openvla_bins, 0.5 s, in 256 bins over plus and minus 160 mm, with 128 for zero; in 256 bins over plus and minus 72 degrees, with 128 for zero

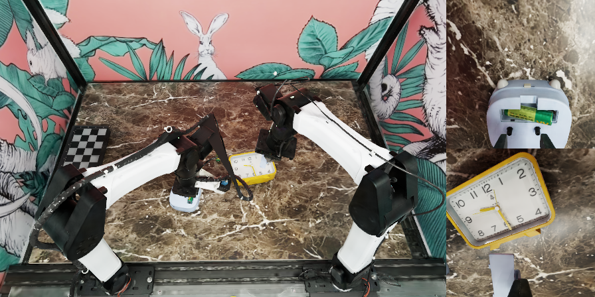R 133 29 792, -9 50 86, 96 26 -5, 1. L -93 118 811, 1 50 87, -19 85 -49, 27. Camera 836, 0 -52 -85

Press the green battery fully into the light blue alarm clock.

128 128 128 128 128 128 0 128 128 128 128 128 128 71
